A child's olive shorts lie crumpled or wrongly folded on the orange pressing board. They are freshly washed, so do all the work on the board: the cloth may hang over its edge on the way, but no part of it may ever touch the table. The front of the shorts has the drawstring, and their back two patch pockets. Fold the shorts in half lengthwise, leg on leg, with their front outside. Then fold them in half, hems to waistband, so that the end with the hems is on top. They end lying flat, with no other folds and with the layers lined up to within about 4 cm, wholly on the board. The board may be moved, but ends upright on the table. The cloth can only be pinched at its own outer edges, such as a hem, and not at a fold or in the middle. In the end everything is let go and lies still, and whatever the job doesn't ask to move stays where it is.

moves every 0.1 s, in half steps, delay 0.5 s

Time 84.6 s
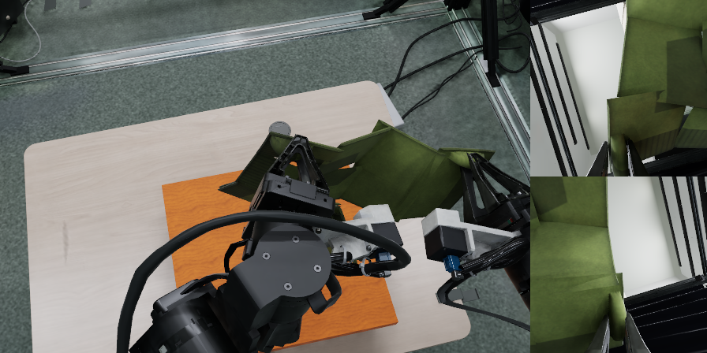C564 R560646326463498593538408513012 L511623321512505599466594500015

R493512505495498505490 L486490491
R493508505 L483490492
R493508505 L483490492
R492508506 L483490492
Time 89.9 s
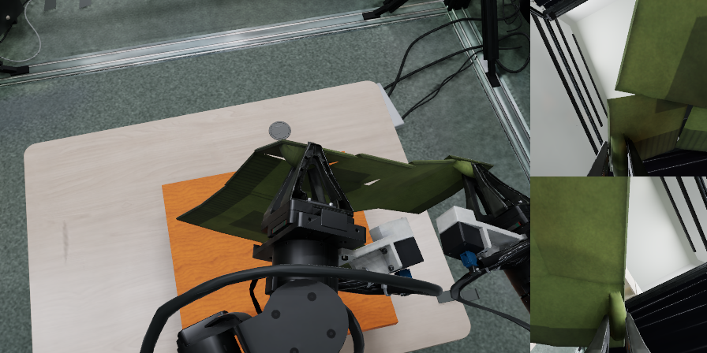C564 R564653328465502594544412518012 L512621316506500600460592502015

R439522527505504477490 L376542515501490461490
R442530530503508478490 L387552518499496467490
R444538532501508478490 L406568526496500472490
R443542534499506477490 L419582531493502478490
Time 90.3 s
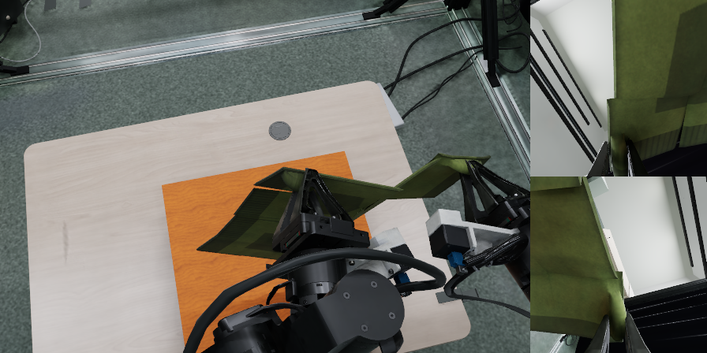C564 R557655331458507590523404518013 L506641321493514599464592485015

R445546535499506477490 L427586531493504478490
R445546533500504480490 L430586529495504476490
R447556533499504479490 L435586526495506476490
R453554528500504482490 L441590526495506478490
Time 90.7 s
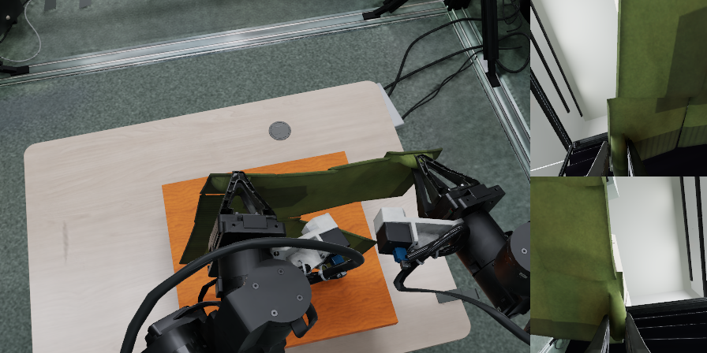C564 R544661336458512590512402519013 L487650325490515598481597483015

R457564529500502484490 L449594527494506480490
R458570532500502484490 L455600529494506482490
R463580535497502485490 L460602532493506484490
R469584538497502487490 L462602532493506486490
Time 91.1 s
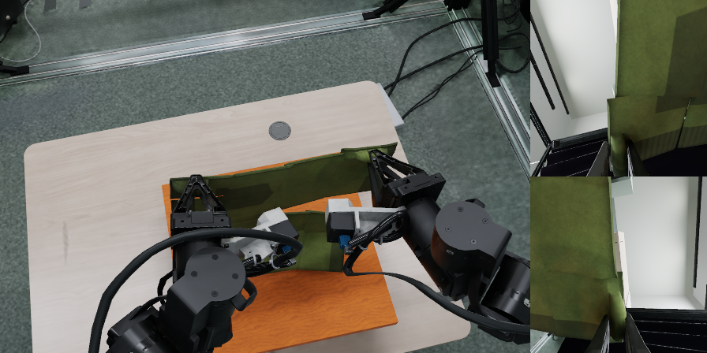C564 R535669342460519590502402521013 L476663330489518598490598481015

R475590539496502491490 L469600536492506490490
R480592543497502493490 L475602537492506492490
R483586539497500493490 L481600537491504496490
R487580532495498493490 L482596533488504497490
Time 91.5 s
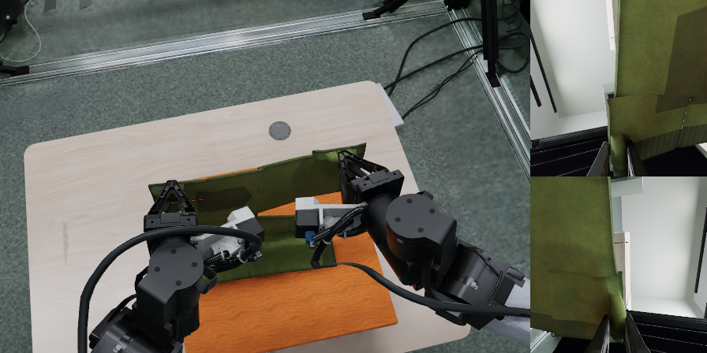C564 R526681347461523589495403523013 L468679336491521597498598479015

R489556522497498495490 L485570523490504498490
R493538515 L486550515494502499490
R494518507 L490530506
R499510504 L489522502
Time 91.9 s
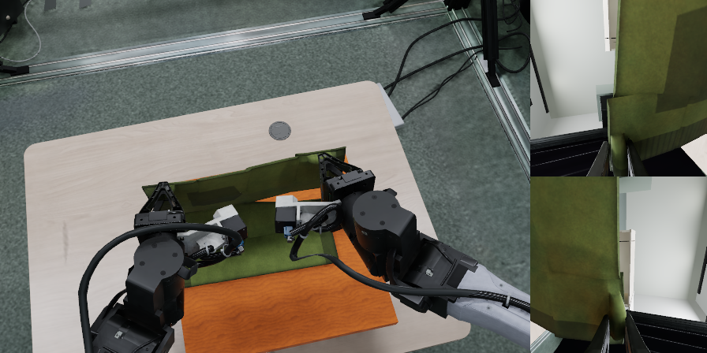C564 R522697355464526590492404525013 L463696343493523597502597477015

L488516499
L488514499
L488514499
L486514499
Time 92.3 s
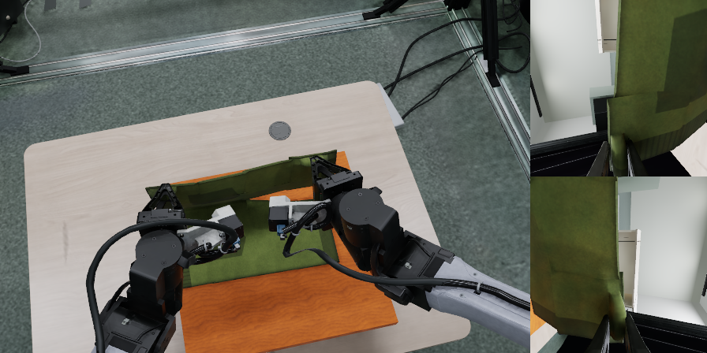C564 R521703358464528589491404526013 L463702346495525597502597475015

L490510500
L494506501
hold
hold
